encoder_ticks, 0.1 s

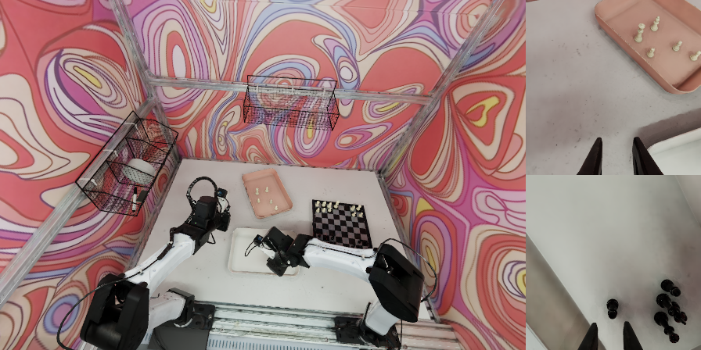R joints 59 101 61 -33 0 -1, 190 10 48, 15 26 -95, 86 -51 0, 19. L joints -14 69 36 -8 0 1, 336 218 134, 73 -19 -66, -25 -97 0, 22. Camera -93 53 882, 65 3 -76, 7 -100 3
2720,3192,2742,1672,2049,2035,19,1887,2832,2460,1956,2052,2055,22

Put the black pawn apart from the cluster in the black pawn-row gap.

2721,3203,2732,1707,2052,2047,19,1887,2832,2460,1956,2052,2055,23
